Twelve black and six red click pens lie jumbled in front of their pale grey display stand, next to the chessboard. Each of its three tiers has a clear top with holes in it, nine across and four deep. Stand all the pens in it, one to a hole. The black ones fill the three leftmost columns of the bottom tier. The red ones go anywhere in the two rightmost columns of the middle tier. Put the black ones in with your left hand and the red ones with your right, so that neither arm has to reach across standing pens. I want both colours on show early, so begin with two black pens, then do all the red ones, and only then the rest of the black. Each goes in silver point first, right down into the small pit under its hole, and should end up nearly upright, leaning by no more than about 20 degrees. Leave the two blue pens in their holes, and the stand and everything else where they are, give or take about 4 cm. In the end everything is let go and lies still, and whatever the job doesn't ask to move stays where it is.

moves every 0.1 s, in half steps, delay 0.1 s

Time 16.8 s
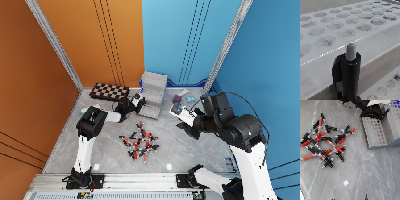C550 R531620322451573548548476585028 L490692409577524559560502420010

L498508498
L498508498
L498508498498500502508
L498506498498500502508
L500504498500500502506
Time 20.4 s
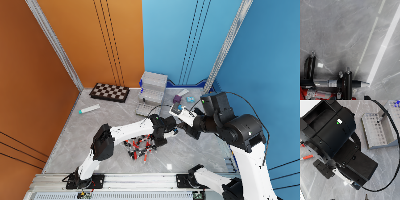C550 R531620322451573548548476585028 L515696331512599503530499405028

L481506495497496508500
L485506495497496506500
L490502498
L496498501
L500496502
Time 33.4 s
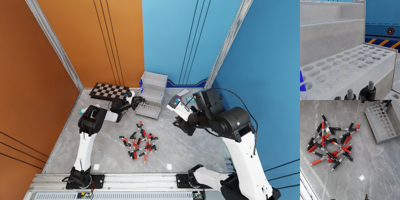C550 R527625327454579541562496578028 L485680409588492548548504412018

R445592574426608520500 L447450466501498504510
R450590568430616516500 L448400473507494505510
R449596558435622511500 L473352471510494514506
R448606554436626505500 L492338464506492521500
R449618546441628498500 L504358454497492532500
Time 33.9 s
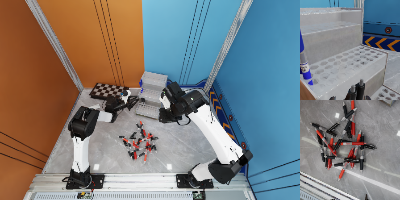C550 R514645340468592522594528521028 L479669404587497549549504413027

R452622540446632493500 L507388446489490539500
R458626531454634486500 L514412440484492544500
R461630526461636481500 L514424433482492546500
R469634515470634476500 L501430415481494550500
R474636508475632471500 L489430397483494552500
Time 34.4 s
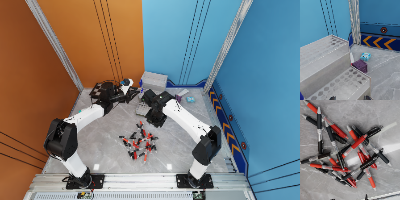C550 R502670345486599506581515443028 L483641392585515550549512414027

R487626504484610473500 L469436373485498554500
R497614504492588476500 L456440356487500555500
R512584502497558481500 L439456345487502553500
R513556504500536486500 L430468340489504553500
R513532504502518490500 L419484336489506551500
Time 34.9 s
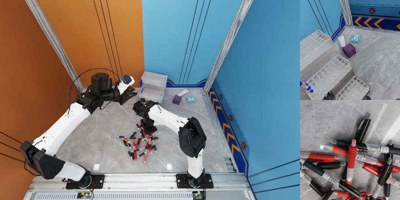C550 R497691345499600500540500408028 L480622368578539548543521412027

R516522501502510490500 L413490337489508551500
R519518495500506488500 L406496340492508547500
R521514494498504486500 L403500345492510545500
R521512494498502486500 L416510374494508537500
R521512494498502486500 L431514405495506530500
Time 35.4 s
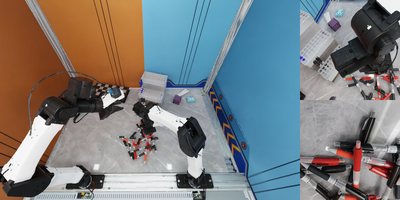C550 R497693347498600502535502406028 L466615339569559542532528409027

R522512492496500487500 L457518444494504521500
R518510491496500489500 L474516473498502514500
R514508490495500493500 L486506489501502508500
R509504493 L493502495
R505502497 L494498497
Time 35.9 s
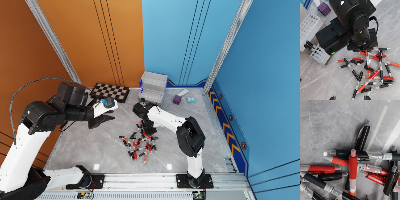C550 R499694346503600501534500406028 L459618330563568538526527407027

L496496499
L496494499
L498494500
L498494498
L498496498
